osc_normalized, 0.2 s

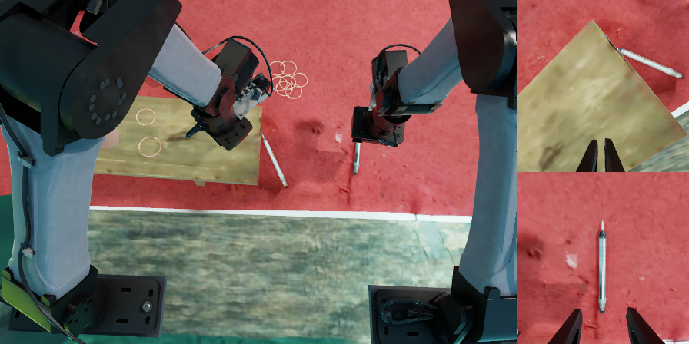R 363 -216 91, 15 -2 -99, -10 -99 0, 43. L 331 89 162, 16 -3 -99, -68 -73 -9, 8. Camera 35 1 848, 29 3 -96, 4 -100 -2

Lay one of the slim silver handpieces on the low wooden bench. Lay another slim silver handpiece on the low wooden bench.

[0.000, 0.000, 0.000, 0.000, 0.000, 0.000, 0.07, -0.043, -0.146, 0.019, -0.012, -0.100, 0.188, 0.67]
